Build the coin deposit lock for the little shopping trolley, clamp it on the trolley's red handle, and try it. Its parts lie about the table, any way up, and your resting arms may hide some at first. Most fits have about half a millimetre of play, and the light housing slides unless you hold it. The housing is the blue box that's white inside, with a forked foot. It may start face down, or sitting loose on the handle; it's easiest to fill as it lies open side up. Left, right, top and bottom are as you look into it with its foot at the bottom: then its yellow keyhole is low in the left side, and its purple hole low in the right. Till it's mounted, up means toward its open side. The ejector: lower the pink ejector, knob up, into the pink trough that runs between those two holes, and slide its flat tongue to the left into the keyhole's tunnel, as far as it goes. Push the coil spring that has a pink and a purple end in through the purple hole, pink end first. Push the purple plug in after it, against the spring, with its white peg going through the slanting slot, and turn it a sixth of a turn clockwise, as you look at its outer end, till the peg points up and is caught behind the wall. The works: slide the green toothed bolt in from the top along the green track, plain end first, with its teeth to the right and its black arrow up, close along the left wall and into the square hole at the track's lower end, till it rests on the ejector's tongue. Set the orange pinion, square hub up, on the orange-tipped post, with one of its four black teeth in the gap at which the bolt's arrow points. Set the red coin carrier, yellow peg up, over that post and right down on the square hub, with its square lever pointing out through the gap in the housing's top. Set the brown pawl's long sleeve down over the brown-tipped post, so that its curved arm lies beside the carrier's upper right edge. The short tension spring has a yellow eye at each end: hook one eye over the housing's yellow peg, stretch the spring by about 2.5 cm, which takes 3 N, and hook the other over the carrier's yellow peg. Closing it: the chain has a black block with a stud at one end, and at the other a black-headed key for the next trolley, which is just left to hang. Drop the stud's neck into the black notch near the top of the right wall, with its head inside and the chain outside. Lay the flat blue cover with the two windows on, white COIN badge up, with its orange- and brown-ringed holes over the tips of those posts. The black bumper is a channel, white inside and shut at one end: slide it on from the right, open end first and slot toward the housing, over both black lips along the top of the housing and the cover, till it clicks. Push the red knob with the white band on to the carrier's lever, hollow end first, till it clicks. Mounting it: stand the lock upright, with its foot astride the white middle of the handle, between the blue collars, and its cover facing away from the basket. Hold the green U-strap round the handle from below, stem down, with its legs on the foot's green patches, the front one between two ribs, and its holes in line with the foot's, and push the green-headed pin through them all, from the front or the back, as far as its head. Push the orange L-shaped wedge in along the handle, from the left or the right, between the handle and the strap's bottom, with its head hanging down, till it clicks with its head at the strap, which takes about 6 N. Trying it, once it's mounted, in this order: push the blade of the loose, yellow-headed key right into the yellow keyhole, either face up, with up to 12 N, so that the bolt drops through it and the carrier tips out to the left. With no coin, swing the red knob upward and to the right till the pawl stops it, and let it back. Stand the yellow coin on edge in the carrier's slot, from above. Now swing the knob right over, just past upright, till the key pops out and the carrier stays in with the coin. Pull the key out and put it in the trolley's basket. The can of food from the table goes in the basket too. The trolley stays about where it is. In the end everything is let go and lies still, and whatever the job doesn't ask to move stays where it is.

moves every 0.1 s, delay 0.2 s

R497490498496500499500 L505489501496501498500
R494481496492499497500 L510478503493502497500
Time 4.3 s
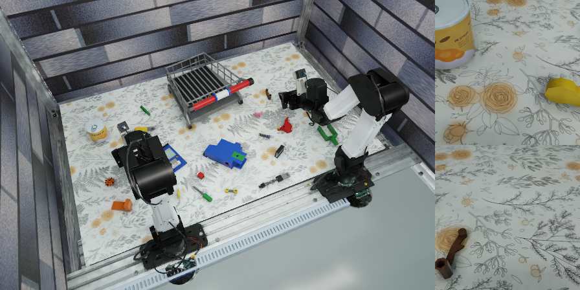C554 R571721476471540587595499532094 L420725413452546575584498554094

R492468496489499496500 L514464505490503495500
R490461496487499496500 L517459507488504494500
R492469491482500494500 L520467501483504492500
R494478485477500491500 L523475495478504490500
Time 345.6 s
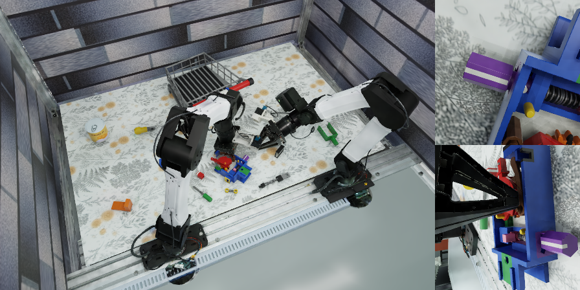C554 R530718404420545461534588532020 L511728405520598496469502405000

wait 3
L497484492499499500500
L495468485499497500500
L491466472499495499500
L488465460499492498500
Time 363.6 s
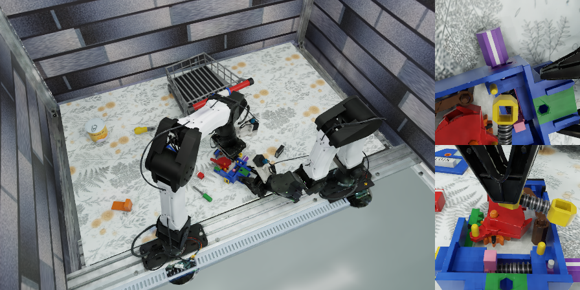C554 R520731387423532555558501581048 L511720394519598498558488419012

L496515499
L496514499
L496512499
L496509500
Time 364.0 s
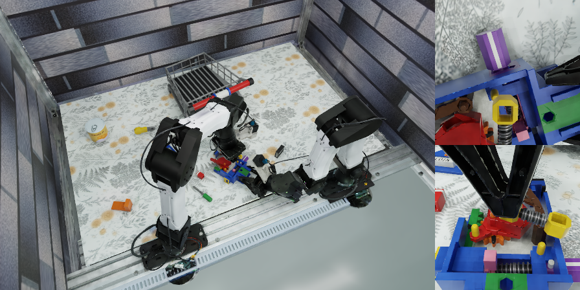C554 R520731387423532555558501581048 L511722394519598499558488419012

L496508499
L495508498
L495508498
L495507498
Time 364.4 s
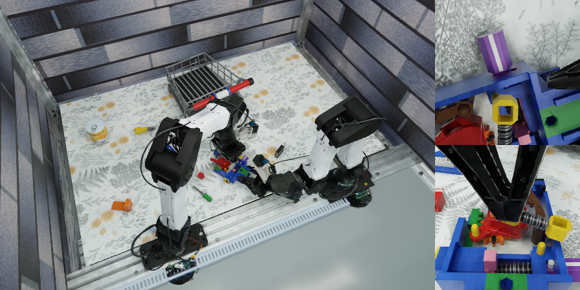C554 R520731387423532555558501581048 L511723394519598500558488419012

L497505500
L498503500
L499502500
L499502500
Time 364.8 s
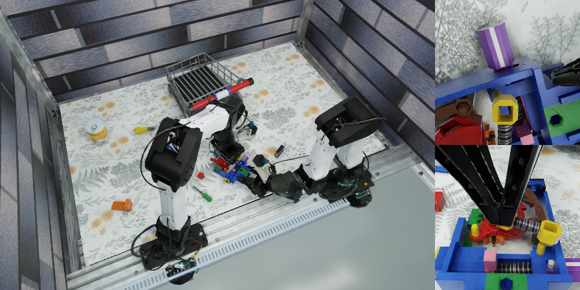C554 R520731387423532555558501581048 L510724394519598499558488419012

L499502500
hold
hold
hold
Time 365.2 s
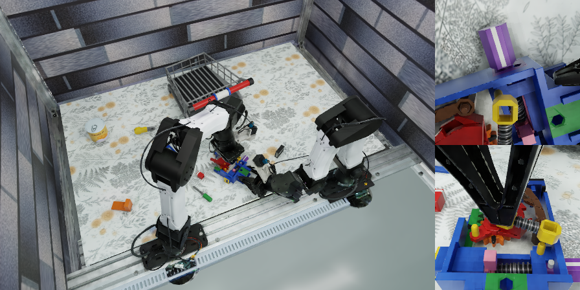C554 R520731388423532555558501581048 L510724394518598500558489419012

hold
hold
hold
L500501499499499500490
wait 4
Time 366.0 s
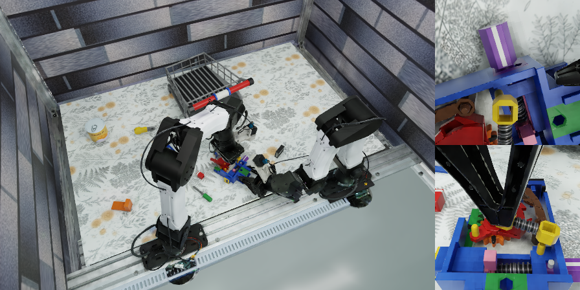C554 R520731388423532555558501581048 L510724394518598499558489420011

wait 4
L499503500498501500490
L499505501497501500490
L499506502497502500490
L501501502
L503497502
L503497502
L503497502
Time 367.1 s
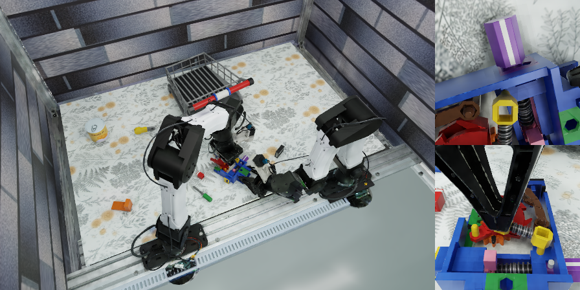C554 R520731388423532555558501581048 L509727394517598496559487420011

L503497502
L503497502
L503497502
L503497502
L502497501
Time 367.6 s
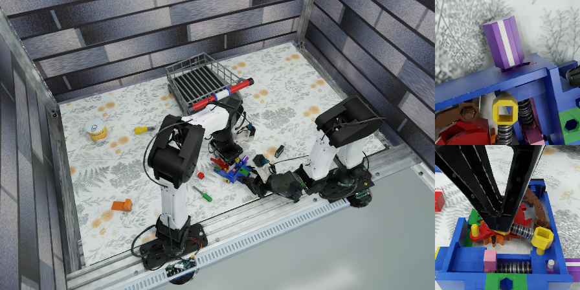C554 R520731388423532555558501581048 L509727394517598496558487420011

L502497501
hold
hold
hold
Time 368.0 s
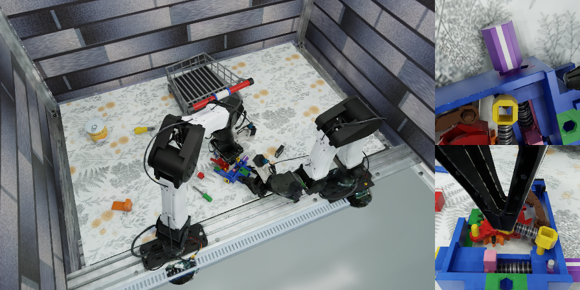C554 R520731388423532555558501581048 L509726394518598496557486419011

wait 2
L499502498500499501490
L498504496500499503490
L497505496500499503490
L496507496500499504490
L495508495499499504490
L497505495500499503490
L498503495501499502490
L499501495502499501490
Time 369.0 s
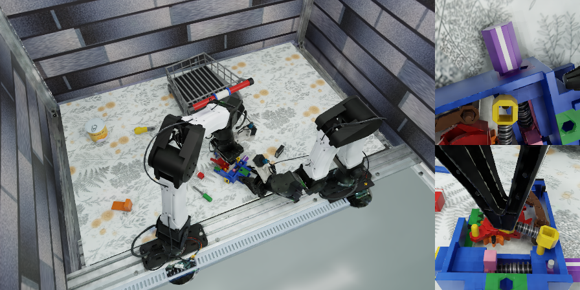C554 R520731388423532555558501581048 L510726395518598497557487419011

L498502495
L498501495
L497501499
L497501502
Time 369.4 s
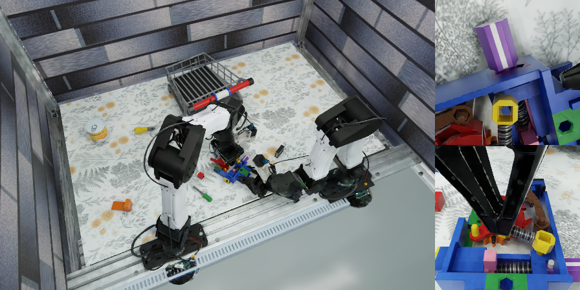C554 R520731388423532555558501581048 L510727394518598496557487419011

L497501505501500502490
L497502505
L498502506
L497503506
